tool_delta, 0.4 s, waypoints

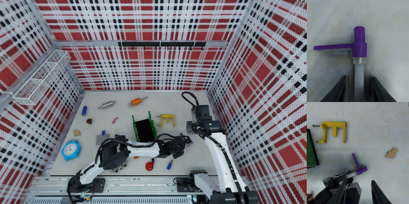R 224 678 379, 0 87 49, 100 0 1, 40. L 178 861 335, 56 73 38, 41 15 -90, 40. Camera 879, 0 76 65, 100 0 0

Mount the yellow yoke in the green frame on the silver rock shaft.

R501500500500500500501 L500500500500500500460
